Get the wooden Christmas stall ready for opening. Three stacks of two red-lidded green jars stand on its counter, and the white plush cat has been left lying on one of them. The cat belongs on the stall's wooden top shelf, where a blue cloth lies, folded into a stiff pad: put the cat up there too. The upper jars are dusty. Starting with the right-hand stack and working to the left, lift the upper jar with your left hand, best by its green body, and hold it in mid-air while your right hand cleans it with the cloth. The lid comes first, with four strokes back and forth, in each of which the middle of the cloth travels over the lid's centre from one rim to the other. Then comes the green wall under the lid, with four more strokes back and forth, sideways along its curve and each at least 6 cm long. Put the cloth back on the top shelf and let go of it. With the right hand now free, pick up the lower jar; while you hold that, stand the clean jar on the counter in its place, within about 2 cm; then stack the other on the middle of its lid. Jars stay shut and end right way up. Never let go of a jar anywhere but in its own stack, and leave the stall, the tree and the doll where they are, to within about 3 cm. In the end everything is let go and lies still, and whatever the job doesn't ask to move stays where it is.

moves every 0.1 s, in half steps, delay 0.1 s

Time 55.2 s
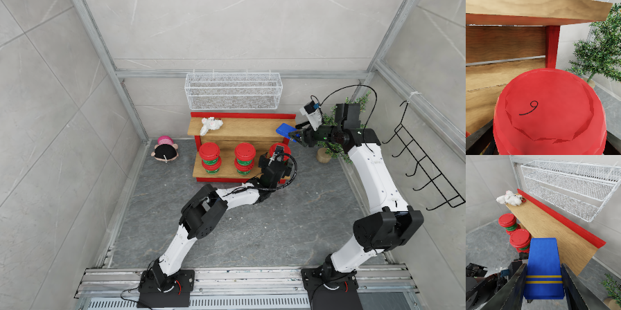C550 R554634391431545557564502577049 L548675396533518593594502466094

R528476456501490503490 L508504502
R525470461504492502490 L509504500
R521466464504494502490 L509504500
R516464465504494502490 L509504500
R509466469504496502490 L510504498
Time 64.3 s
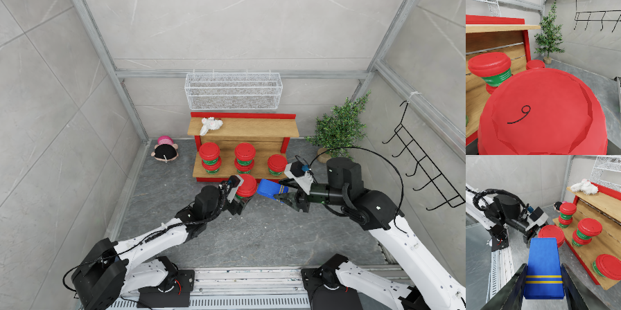C550 R530639331418544536540501592049 L510669349575524561564499423077

L499442497518500482490
L498442499518500482490
L499442497516500482490
L499442497518500482490
R490502515502502501490 L499442497518500482490
R477504531504504502490 L498442499518500482490
R456512540504504505490 L498442499518500482490
R441516544506504505490 L498442499518500482490
R444536534499502502490 L499442497516500482490
R455548526494502499490 L498442499516500482490
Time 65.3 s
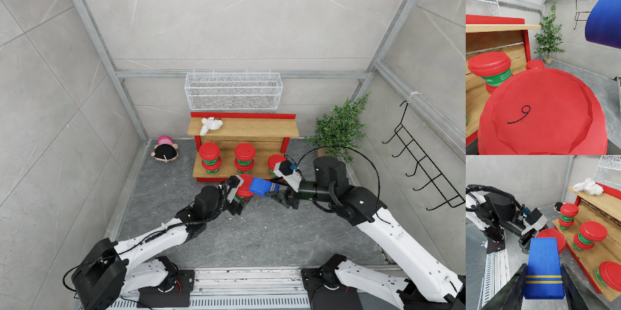C550 R523644335418545535539500592049 L510669349575524562564499423077

R480556512488504494490 L498444499515500483490
R495566502483504489490 L500450500515500485490
R497550510483504489490 L501448498515500485490
R494540520483506489490 L503444499515500483490
R481534540485506490490 L504436502518500482490
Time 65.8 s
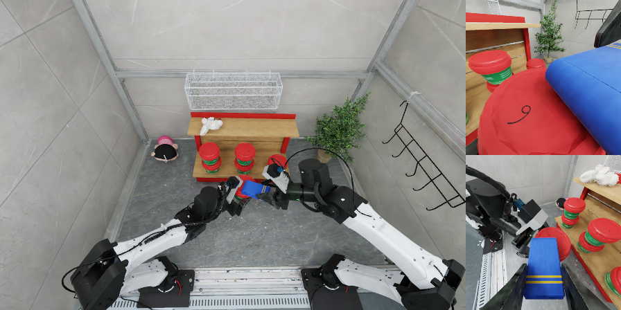C550 R518652338418548532537502593049 L509671348574526562564499423077

R471528555487506491490 L506428501519502481490
R462526568489506492490 L508422502520502479490
R459528574489506492490 L508422502521502477490
R469526559490506493490 L508418502521502477490
R469528559489506492490 L510418503523502478490
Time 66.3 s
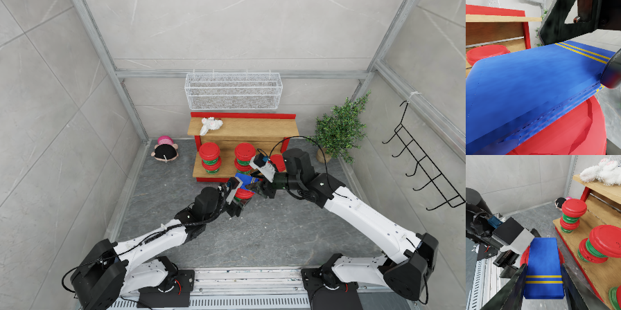C550 R508653350418549531537504593049 L508672348574528562564499423077

R467530559489506490490 L510418503523502478490
R474530550489506490490 L510416503524502476490
R478530543489506490490 L510416503524502476490
R481528535489506490490 L510416503525502477490
R496528516489506490490 L510416503525502477490
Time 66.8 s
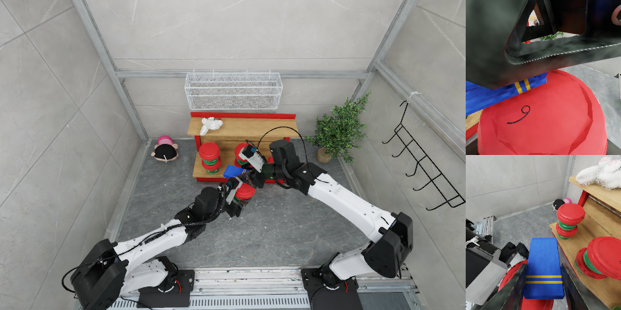C550 R501655359419550531538504592049 L508672348574528562565498424077

R512528490488506489490 L510416503525502477490
R538530457486504488490 L510416503525502477490
R555534434484504487490 L510416503525502477490
R554536436484502487490 L506416505525500479490
R557538430482502486490 L505416507525500479490
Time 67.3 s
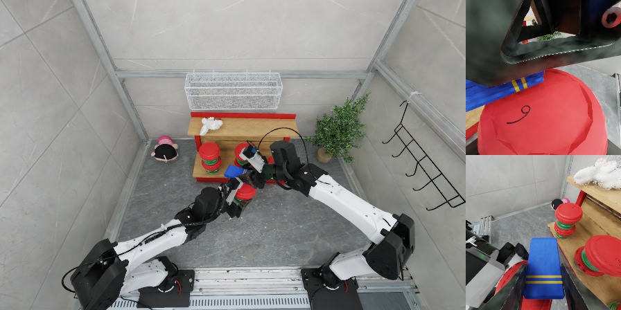C550 R504654356420550533539503592049 L509672347575528560563498422077

R559542427481502485490 L505418507523498478490
R560546423479502484490 L505420507523498478490
R567546415479500484490 L504420509523498478490
R568546414479500484490 L503422508522498480490
R559548425479500484490 L503422508522498480490
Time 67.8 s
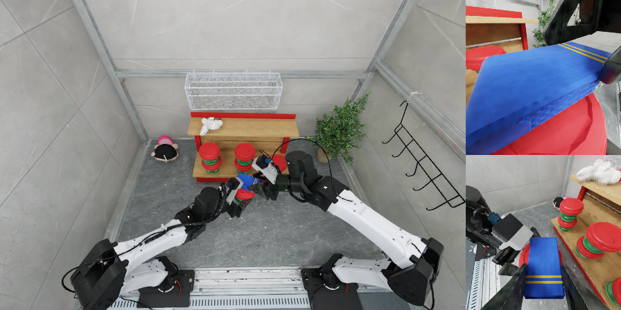C550 R513653345420549534540502592049 L509672347576527560562498422077

R556544432481500485490 L503424508522498480490
R548540442481500488490 L503424508520498479490
R528530472487500491490 L503424508520498479490
R509518500489500494490 L503426508520498479490
R481518535489500494490 L503426508519498481490
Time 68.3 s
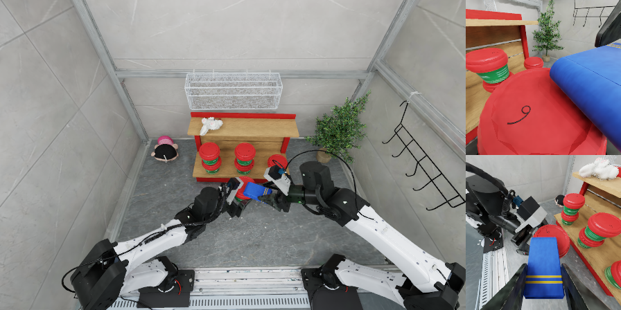C550 R520652336420549534540502592049 L509671347576526560562500422077

R462518555491500495490 L503428508519498481490
R471514546493500496490 L504428505517498480490
R471518550494502495490 L504426505517500480490
R470524552491502491490 L507426504518500478490
R468524558491504491490 L508424502518500478490
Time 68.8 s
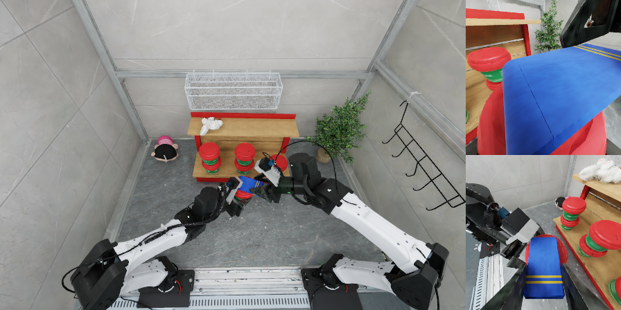C550 R513653344419549532538504592049 L508671348574527561564500423077

R462528564491504491490 L508424502518502478490
R462532564489504490490 L507424504520502479490
R471532555489504490490 L507424504520502479490
R474532550489504490490 L508422502520502479490
R478532543490504488490 L508422502522502480490
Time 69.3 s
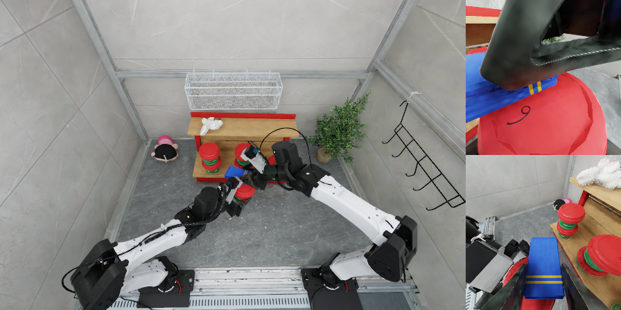C550 R503654356418549531538505593049 L508672348574527562564499423077

R492532516490504488490 L508422502522502480490
R509532491490504488490 L508422502522502480490
R537534459487504486490 L508422502522502480490
R556538437485504485490 L508422502522502480490
R553538437483504485490 L507422504522500480490
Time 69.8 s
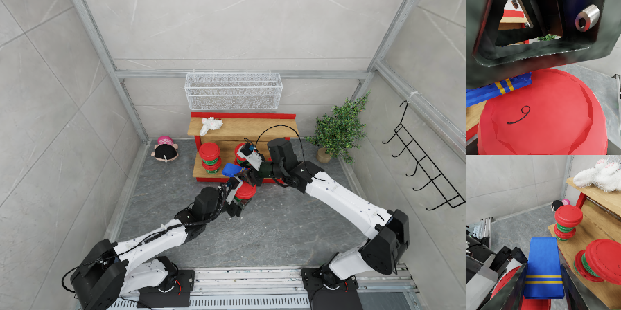C550 R503654357419549533539503592049 L509672347575527560563498422077

R557540430482502484490 L506422505522500480490
R559542427482502484490 L505422507522500480490
R561546426481502485490 L503422506522498480490
R566546417481502485490 L505422507522498480490
R567546415481500485490 L503422506522498480490
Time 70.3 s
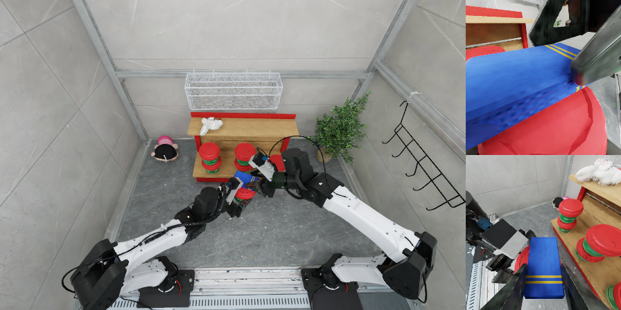C550 R512653346420549534540502592049 L509672347576527560562498422077

R559546427479500484490 L503424508522498480490
R552542435481500485490 L503424508522498480490
R548536442484500487490 L503424506520498479490
R543512452489498494490 L509420500522506480490
R536488460496496500490 L517416493522516480490
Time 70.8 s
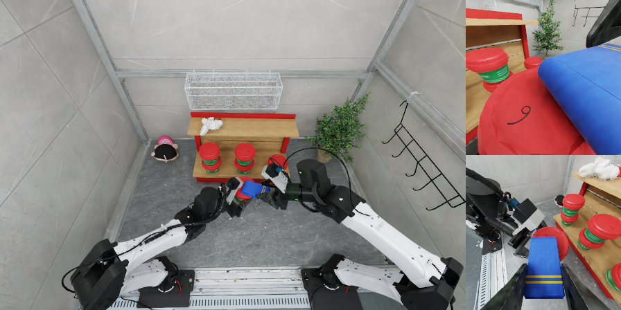C550 R520652336420549534540502592049 L509671347576526560562499422077

R535470459499490502490 L523424487519530481490
R535456455502486505490 L524434483516542486490
R546454450503484506490 L520440483515550488490
R555454447504484509490 L517448484512554490490
R545472465511492510490 L515462481508556493490
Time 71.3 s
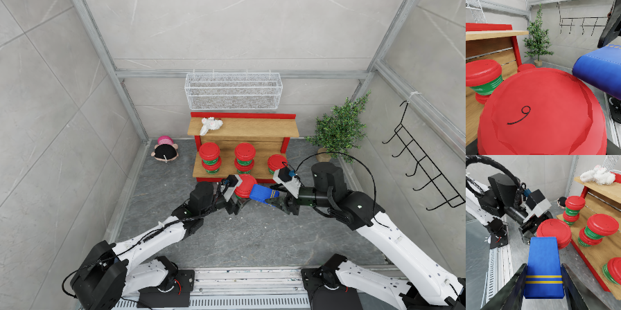C550 R527647331417547532537502593049 L510666347585520548549500413077

R527488483512496511490 L512474477505558494490
R507522490508498506490 L510480476503556495490
R496544498 L508482477502550496490
R493544501 L507482479502542496490
R494522503 L508482480502532496490
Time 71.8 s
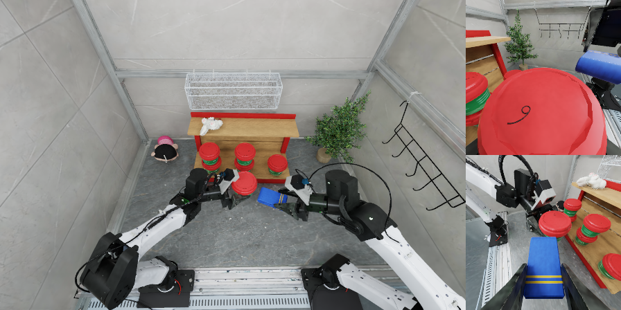C550 R532650328416542534536499593049 L510663347595518525525500403077

R495514502503500504490 L507488486499522497490
R498506499 L505494494498516499490
R499512497501500503490 L502496501498512499490
R501514498 L502494505498508499490
R499510497497500501490 L503494504498508499490
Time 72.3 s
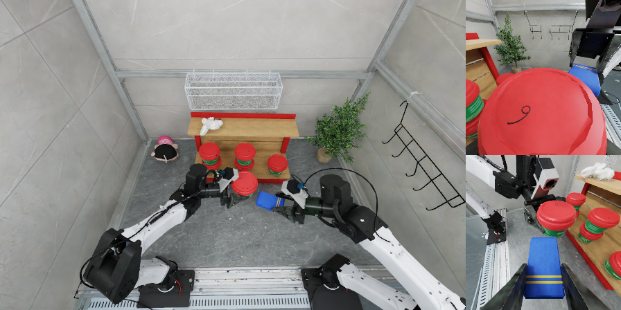C550 R531656328416542533536499593049 L510662346597517517517500401077

R499510497 L504492502498508499490
R500504496 L504492502498508499490
R502508496497500501490 L502494501496506498490
R503508495496502498490 L503496504496504500490
R503504495 L502496501
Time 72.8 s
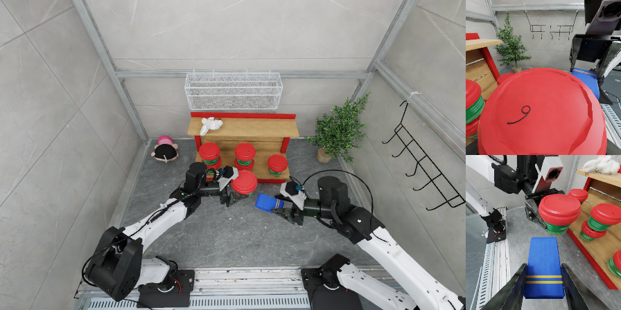C550 R531659328416544532536500593049 L509662347597517516516500401077

R502500496 L504496502
R504500497 L504496502
R504500497 L504494502
R502500496 L504494502
R503500495 L503494499
R503500495 L503494499
R503500495 L502494501
R502500496 L503494499
R502500496 L503494499
R504500497 L503494499
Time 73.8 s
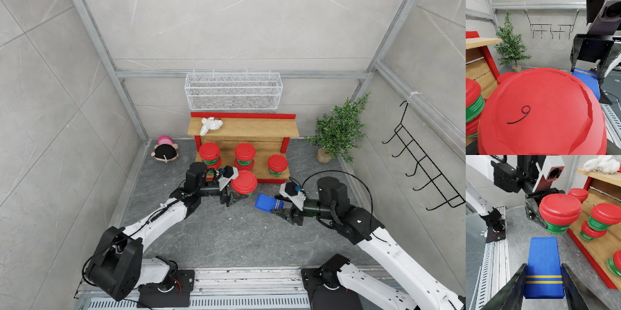C550 R531659328416544532536499593049 L509662347597518516516499401077

R504500497 L503494499
R504500497 L504494500
R504500497 L503494499
R504500497 L503496499
R504500497
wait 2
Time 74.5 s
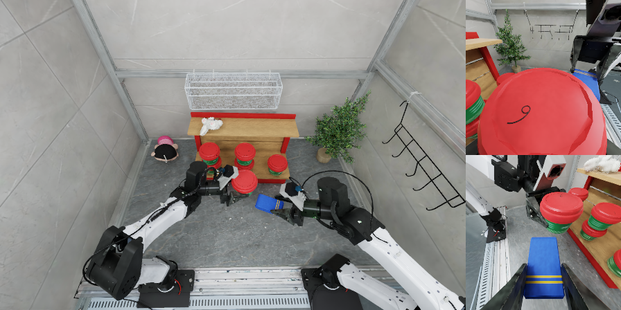C550 R531660328416544532536500593049 L510662347597518515516499401077

hold
hold
hold
R498496499
R498496499
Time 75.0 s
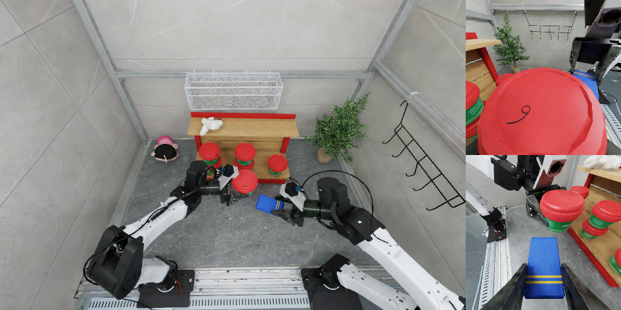C550 R531660327417545532536501593049 L510661347598517514515498401077

R498496499
R498496499
R481492510
R465486520500498500490 L497500501
R455482526 L497500501501500498490
R453474534503500499490
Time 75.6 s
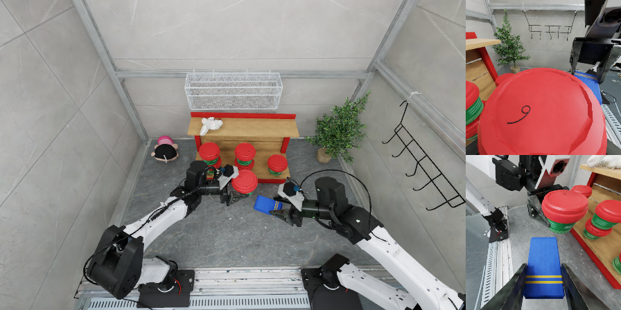C550 R527660328416547529534503594049 L510661347597517514515498401077

R462474530507504499490 L497500501
R468468526509504500490
R479470518510504503490
R488476519510504503490
R492474520510502503490 L501500485503512499490
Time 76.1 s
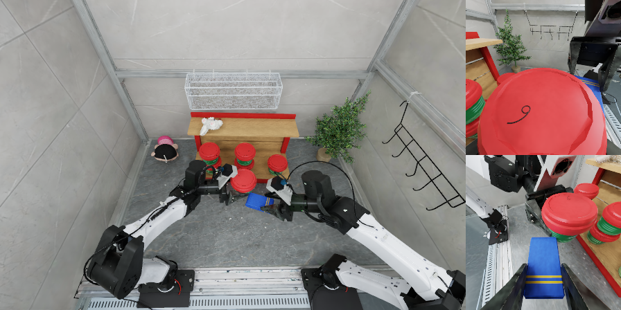C550 R522660330418550527534504594049 L509661348597517515515498401077

R491468522508500502490 L500500473503524499490
R500462538509492500490 L500500470503538499490
R511460553510486498490 L500500466500552500490
R524466567512472499490 L500506466499560502490
R532472569513460500490 L499512459495568502490
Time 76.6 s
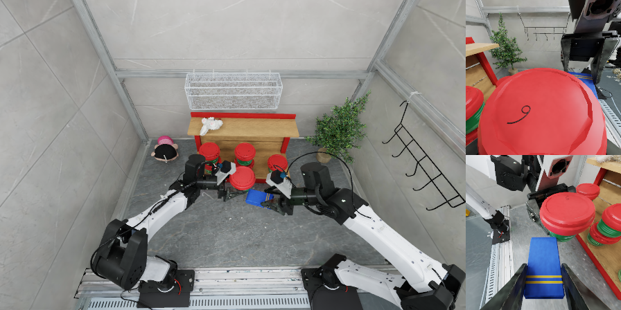C550 R524657336417552522530508595049 L508659351598517503502503400077

R524482562515448506490 L499516445490568502490
R512488547517438511490 L497518433487564500490
R494496533514438516490 L490518420483550498490
R483496527513442523490 L490512411479542496490
R477492531513456527490 L496504412476532494490
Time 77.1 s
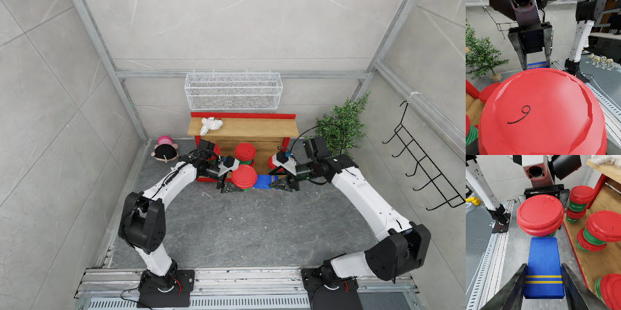C550 R530658351414551505510507599049 L509661352595523478475508403077

R474486536512468529490 L502496418474524493490
R478482529511480526490 L509488439475518492490
R483480525509486523490 L517484459477514492490
R489486503508492515490 L514484482478506491490
R495492488504494509490 L510486498478498491490
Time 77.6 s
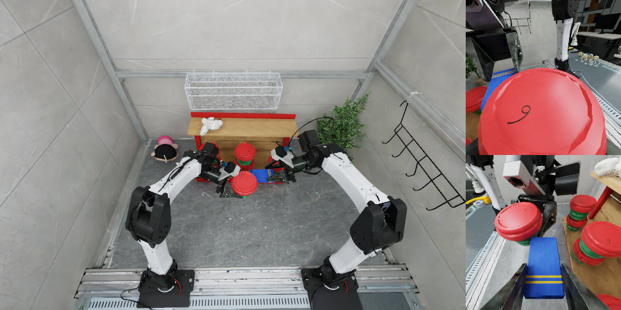C550 R528659360410543497498502600049 L510663346592523468466507406077

R495498461502502505490 L501488503478486491490
R494504434499510502490 L493488501478478491490
R487496412496522500490 L487482495484466492490
R478482412496532500490 L487468502493456492490
R472478424493538501490 L489470517499448493490
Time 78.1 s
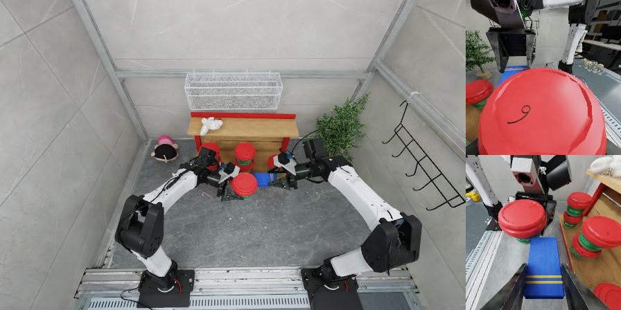C550 R530661353412546509508498600049 L509664345596519477477498403077

R469482439490544502490 L495476531500442496490
R467484451489540503490 L504482545502442496490
R470486462490536502490 L506488544501446498490
R476488472495528504490 L512490529501458498490
R477492470498520504490 L513492514501468498490
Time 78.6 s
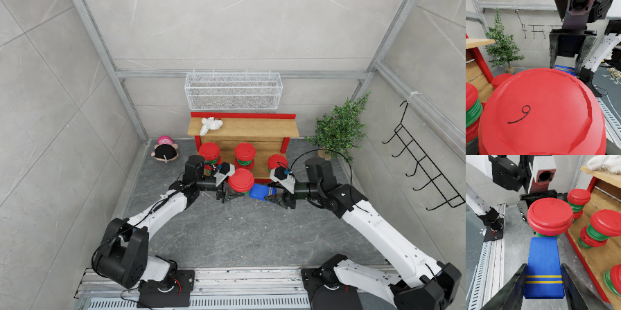C550 R525658338417549526530500595049 L507662349598517507507499400077

R477494470502510505490 L510496494500484500490
R474492473503504506490 L507498479500494500490
R482490495504502505490 L501500467500510500490
R492492511502502501490 L496502460502520501490
R502490530501492498490 L496502460502536501490
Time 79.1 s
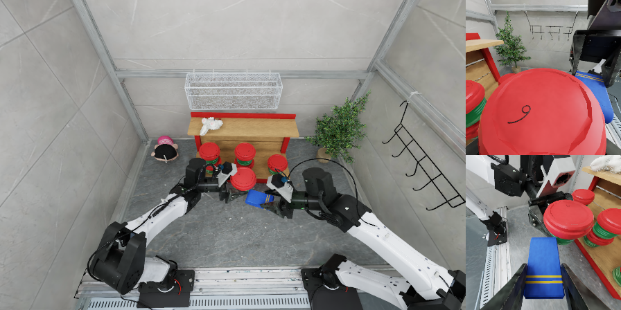C550 R522657331417548529534502594049 L509661350598517513514498401077

R512484547502486496490 L497500458500550500490
R525478565506474497490 L501496464501562498490
R533478571513462498490 L502502458498570499490
R527486566516450504490 L498510443492568498490
R515492553518440509490 L495514427486564497490
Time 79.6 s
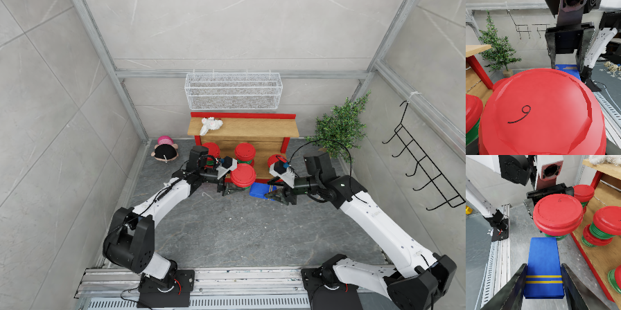C550 R528656345416552517524507597049 L509660353597520490488506401077

R497498537516440517490 L491516414481552497490
R483498527513444523490 L492510412479540496490
R478492529511456526490 L497502415478530495490
R474486536512468529490 L501494420477524492490
R479482532512480524490 L510488442475518492490
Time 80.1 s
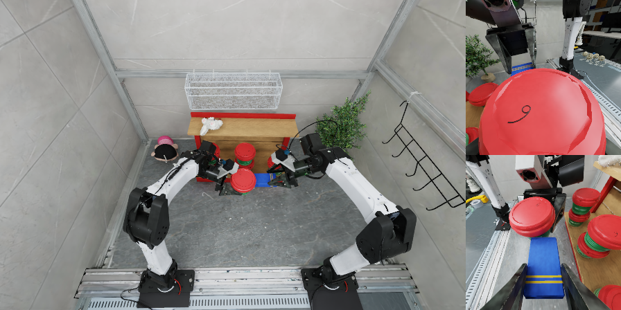C550 R529659355412548498501506600049 L508663348593524472470507405077

R483482525509486521490 L517484464476514490490
R491486504506492514490 L515484485478506491490
R495492488503494511490 L509486500478498491490
R496500460500502504490 L501486503478488491490
R494504434496508503490 L496488500480478492490
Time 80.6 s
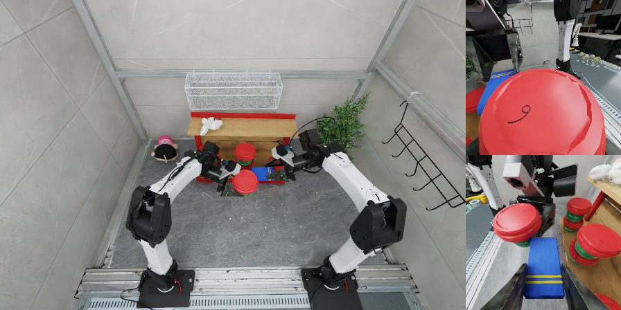C550 R529659361410543500500498600049 L510663348593522470469504405077

R487498412494522499490 L488482494484466492490
R477484409496532500490 L487470500493456492490
R471480422494540499490 L490470515499448493490
R469480439491544500490 L497474532501442494490
R469482457490540502490 L505482543502444496490
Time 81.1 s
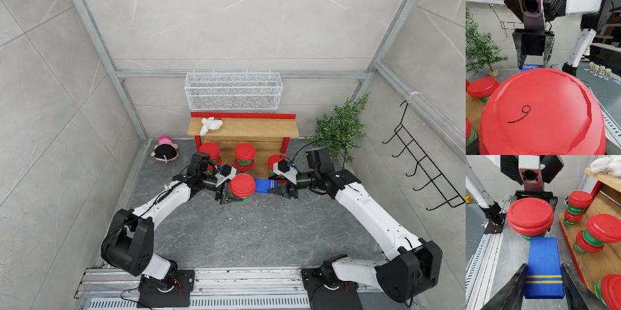C550 R529659345414548517518497598049 L507663344598517488488498401077

R474486468492538503490 L508488540499448497490
R476490472495528504490 L512490529499460497490
R478492468499518506490 L513494514500468500490
R476492472501510507490 L510494494500482500490
R474492475503504506490 L507496479502494501490
